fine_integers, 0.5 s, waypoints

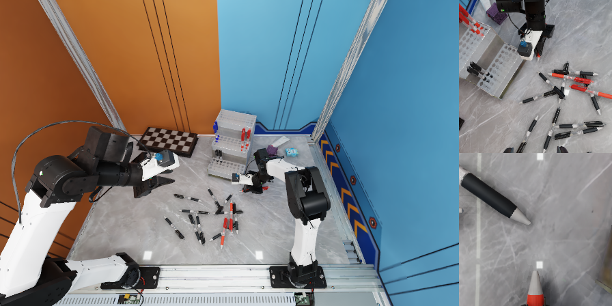R 359 -134 32, 5 48 -88, 100 -1 6, 10. L 189 114 404, 39 -63 -68, -92 -25 -29, 28. Camera -126 -55 878, 65 0 -76, 0 -100 0
35882,-13435,3231,-19563,-19686,-5584,979,18891,11377,40428,20218,-17468,11207,2796

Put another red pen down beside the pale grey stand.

34866,-13473,1561,-19285,-19290,-5079,0,18896,11393,40409,20228,-17454,11205,2820
